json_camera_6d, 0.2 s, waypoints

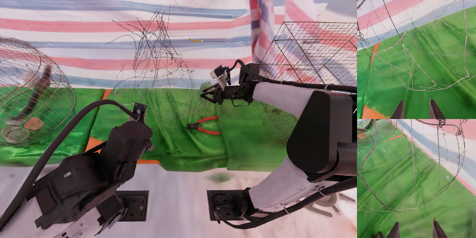R 124 -122 548, -84 -11 54, 47 -64 60, 35. L -149 24 404, -15 -45 88, 92 26 28, 27. Camera 549, 1 -51 -86
{"right": {"position": [0.124, -0.122, 0.548], "rotation": [-0.281, -0.757, -0.589, 0.472, -0.644, 0.603], "gripper": 0.035}, "left": {"position": [-0.149, 0.024, 0.404], "rotation": [0.353, -0.857, -0.376, 0.924, 0.256, 0.284], "gripper": 0.027}}

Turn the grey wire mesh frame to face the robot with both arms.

{"right": {"position": [0.112, -0.128, 0.548], "rotation": [-0.285, -0.745, -0.603, 0.455, -0.659, 0.600], "gripper": 0.034}, "left": {"position": [-0.153, 0.019, 0.409], "rotation": [0.341, -0.861, -0.377, 0.925, 0.236, 0.298], "gripper": 0.027}}
